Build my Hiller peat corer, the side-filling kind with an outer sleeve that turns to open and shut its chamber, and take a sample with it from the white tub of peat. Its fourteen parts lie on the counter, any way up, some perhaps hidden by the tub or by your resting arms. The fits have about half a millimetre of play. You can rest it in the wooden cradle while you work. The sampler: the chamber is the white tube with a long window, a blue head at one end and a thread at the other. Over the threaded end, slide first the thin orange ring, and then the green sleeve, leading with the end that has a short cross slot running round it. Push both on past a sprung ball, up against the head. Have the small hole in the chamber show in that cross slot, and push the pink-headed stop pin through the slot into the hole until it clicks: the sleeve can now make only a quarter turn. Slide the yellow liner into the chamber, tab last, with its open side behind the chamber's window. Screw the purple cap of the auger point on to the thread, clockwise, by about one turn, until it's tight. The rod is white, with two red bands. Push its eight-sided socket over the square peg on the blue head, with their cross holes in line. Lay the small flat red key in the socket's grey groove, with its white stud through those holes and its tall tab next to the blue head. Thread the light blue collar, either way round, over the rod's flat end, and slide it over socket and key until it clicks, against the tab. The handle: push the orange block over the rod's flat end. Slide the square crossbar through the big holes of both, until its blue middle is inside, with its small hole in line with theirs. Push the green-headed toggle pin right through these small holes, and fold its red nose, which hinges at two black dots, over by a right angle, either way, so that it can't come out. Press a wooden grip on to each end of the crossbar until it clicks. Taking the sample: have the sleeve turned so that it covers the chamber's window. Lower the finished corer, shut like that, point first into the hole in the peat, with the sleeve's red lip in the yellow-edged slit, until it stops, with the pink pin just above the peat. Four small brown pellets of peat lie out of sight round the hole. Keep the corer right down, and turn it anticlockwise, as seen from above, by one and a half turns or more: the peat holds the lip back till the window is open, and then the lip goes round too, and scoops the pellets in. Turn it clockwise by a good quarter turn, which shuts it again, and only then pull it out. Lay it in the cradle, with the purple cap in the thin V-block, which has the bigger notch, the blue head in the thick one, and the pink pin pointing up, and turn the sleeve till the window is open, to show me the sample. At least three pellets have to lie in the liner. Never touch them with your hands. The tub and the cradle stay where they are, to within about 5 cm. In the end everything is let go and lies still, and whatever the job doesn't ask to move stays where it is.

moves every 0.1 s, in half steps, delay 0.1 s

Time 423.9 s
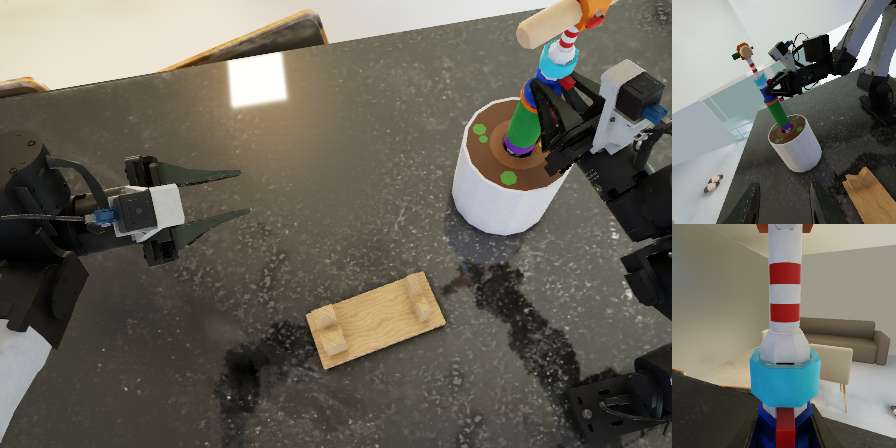C567 R542636352448483584585502553030 L465626313597510521514545412036

hold
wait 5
R499506504498502500500
R499512506496502499500
R497514506
R497520507492500498500
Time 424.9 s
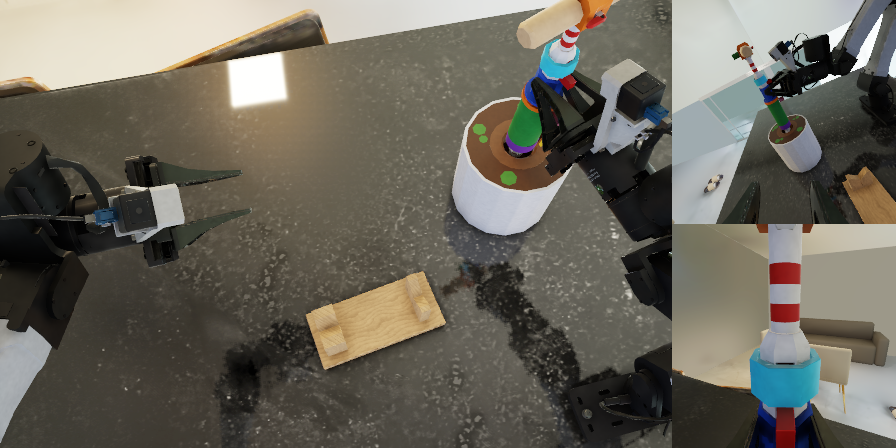C567 R542635353448483584585501553030 L465626313597510521514545412036

R496526509491500496500
R496526509491500496500
R494530511491500496500
R496532511489500496500
R496528509491500496500
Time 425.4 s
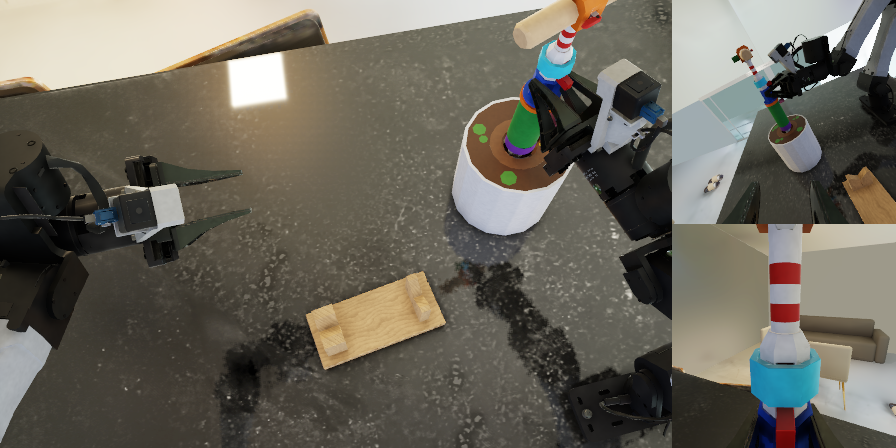C567 R542637353448485584585502553030 L465626313597510521514545412036

R496526509491500496500
R496528511491500496500
R496528509491500496500
R496528509491500496500
R496528509491500496500
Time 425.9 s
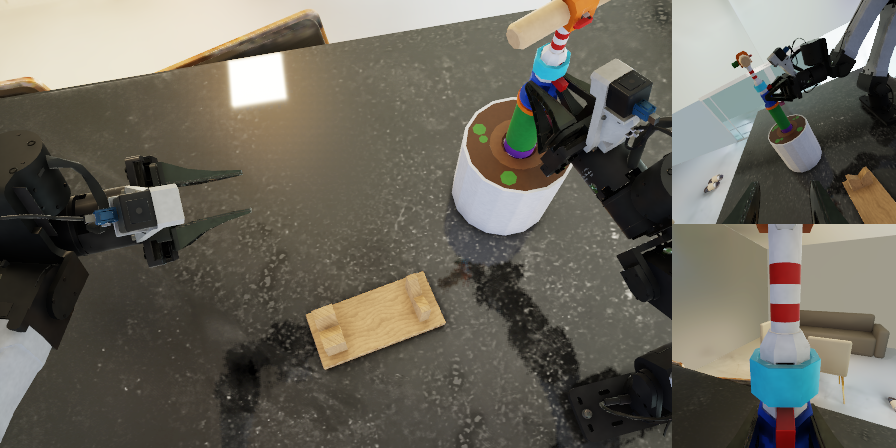C567 R542640354448488585585502553030 L465626313597510521514545412036

R496528509490500498500
R496528509490500498500
R497522507492500498500
R497518506494500499500
R497516504494500499500
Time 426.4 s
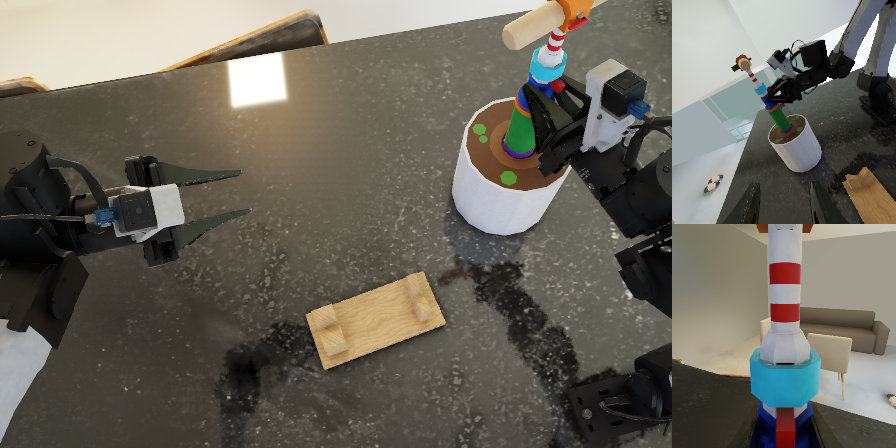C567 R541641355448490585585502552030 L465626313597510521514545412036

R497516504
R498512502
R498510502
R498508500
R498506500
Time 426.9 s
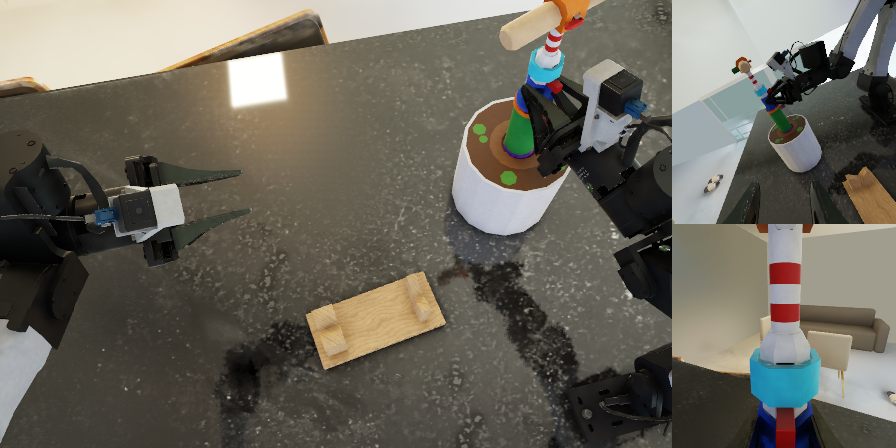C567 R541643355448491585585502552030 L465626313597510521514545412036

R498506500
R498510500496498497500
R498516498495496495500
R499520496494498497500
R501518494
R501516494
R501522494
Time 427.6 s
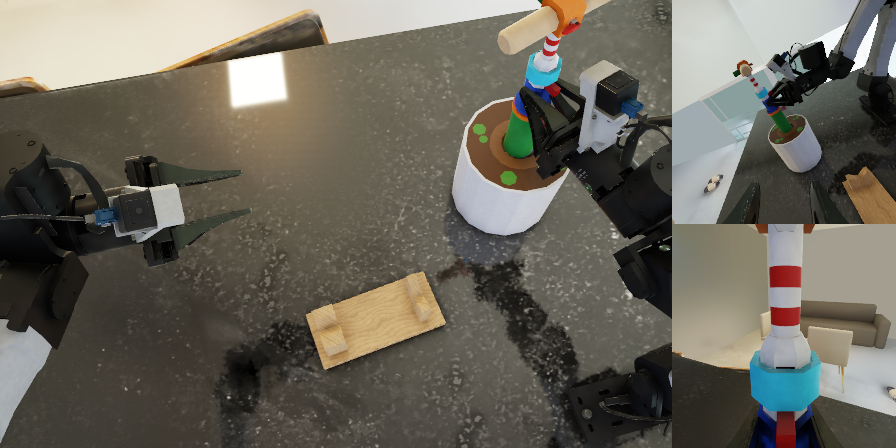C567 R541644356448494585585503552030 L465626313597510521514545412036

R502528492496498497500
R502528492
R503530493
R504534491
R504536491495498495500
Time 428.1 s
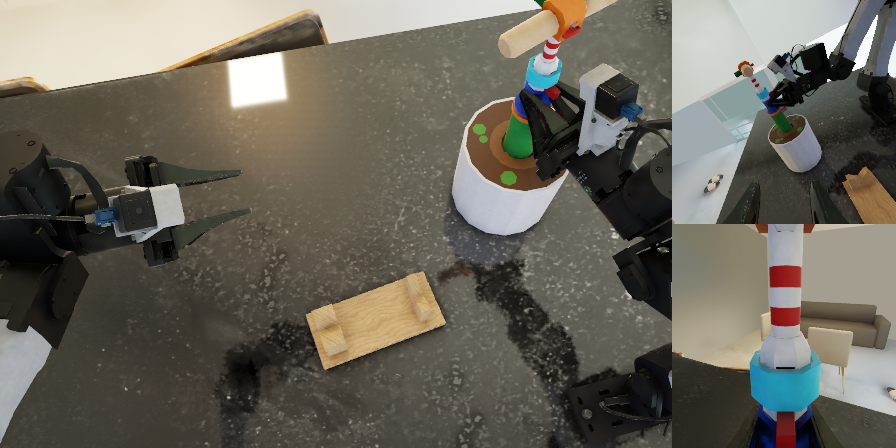C567 R541645355448493585585502553030 L465626313597510521514545412036

R503540493493498495500
R501538494495498495500
R501538494494498497500
R501540494494500497500
R503538494494500497500
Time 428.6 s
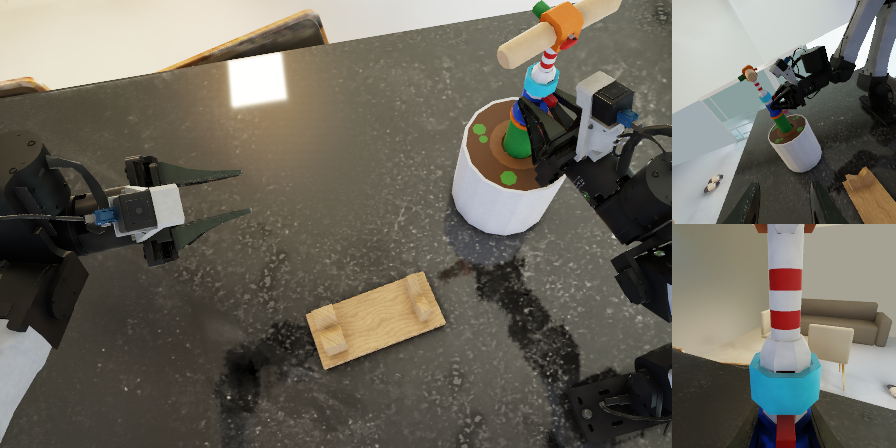C567 R541649355447495585585502553030 L465626313597510521514545412036

R503540494495500495500
R501542494493500495500
R501544494493500495500
R503542494493500495500
R501546494493498495500
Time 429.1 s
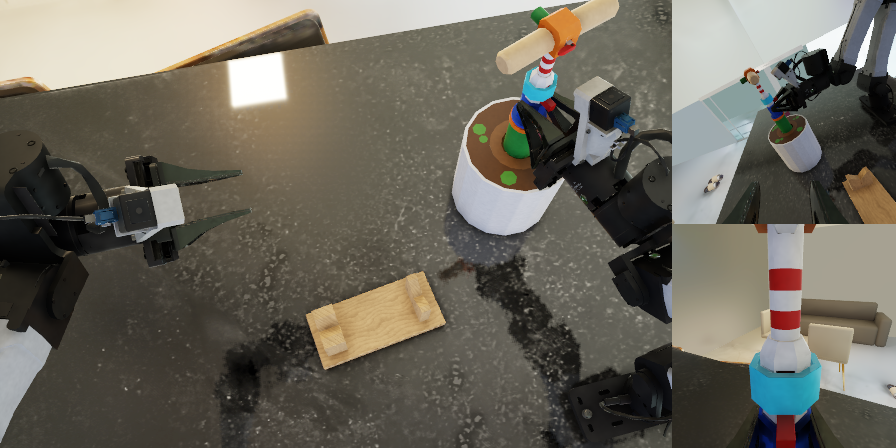C567 R541651355447495585585502553030 L465626313597510521514545412036

R502548492493498495500
R501548494491498494500
R501550494491498494500
R502552492489498494500
R502554492489498494500
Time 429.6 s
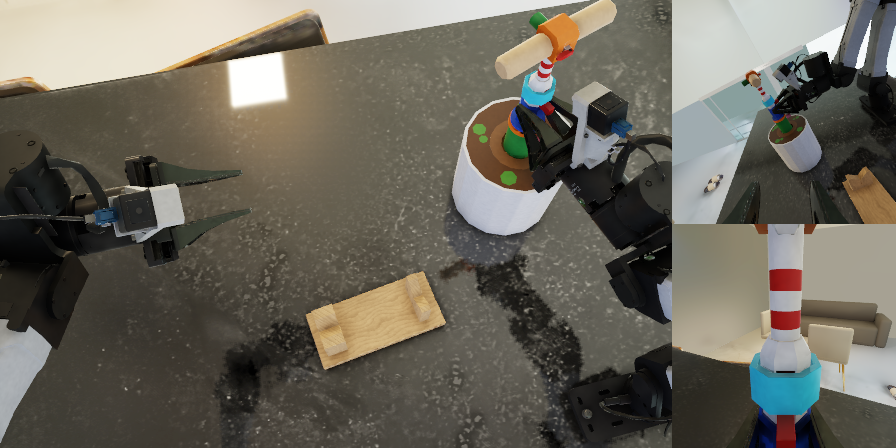C567 R541653355447494585585502553030 L465626313597510521514545412036

R502558492489498492500
R501562494487498491500
R501558494487498491500
R502564492485500491500
R500500500500500500500
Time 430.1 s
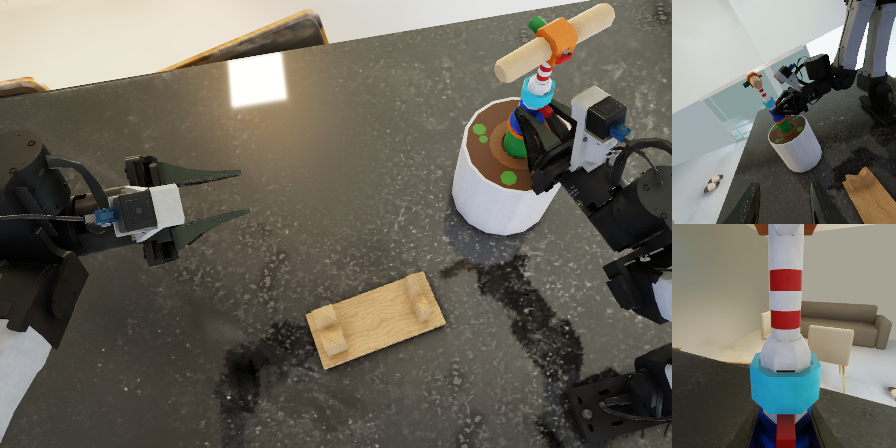C567 R541654355447493585585502553030 L465626313597510521514545412036

hold
hold
hold
R500502498502500498500
R501504496
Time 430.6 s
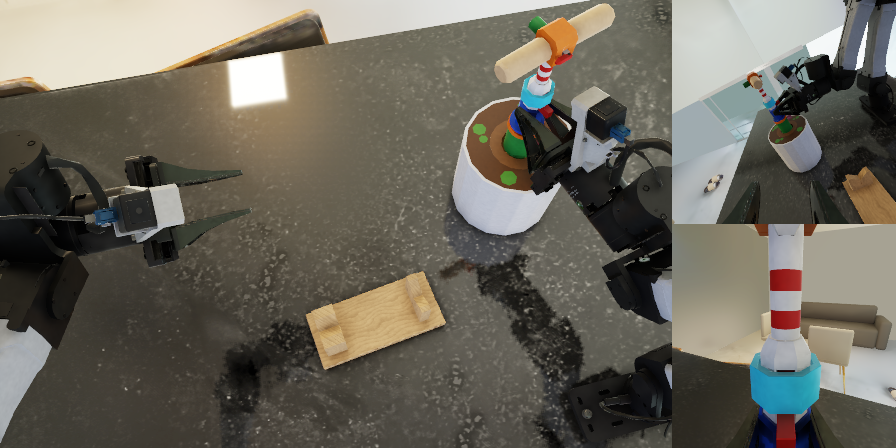C567 R541654355447492585585502553030 L465626313597510521514545412036

R501506494504498499500
R501508494506498499500
R502508492506498499500
R502510492
R502512492
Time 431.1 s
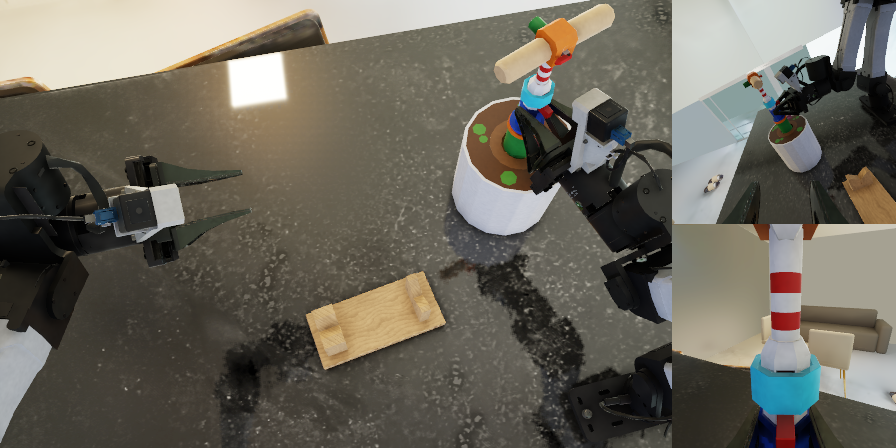C567 R541653355447490584585502553030 L465626313597510521514545412036

R502512492
R502512492
R501512494
R503514496
R502512498
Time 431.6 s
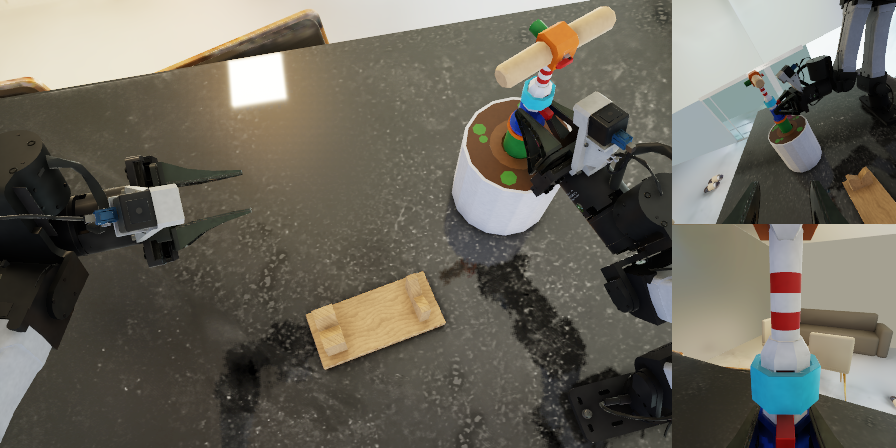C567 R541653354446488584584501554030 L465626313597510521514545412036

R502512498
R502512498
R502512498
R502512498
R500510498
R500508500
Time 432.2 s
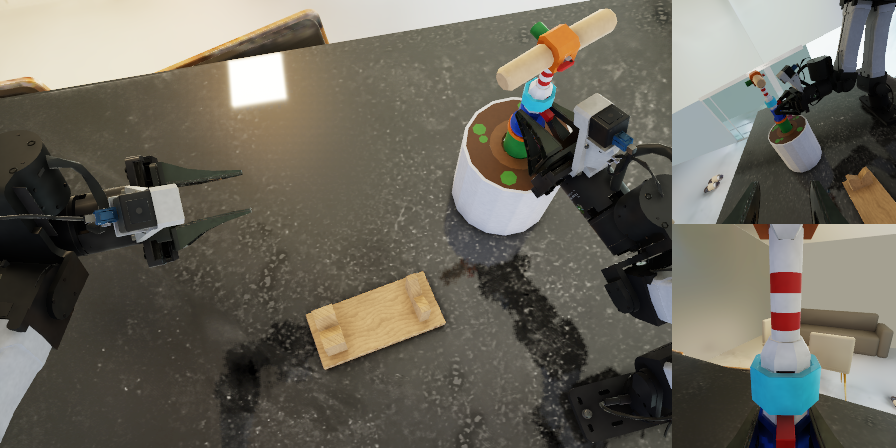C567 R541653354446488584584501554030 L465626313597510521514545412036

R500508500
R500506500
R500506500
R500504500
R500504500
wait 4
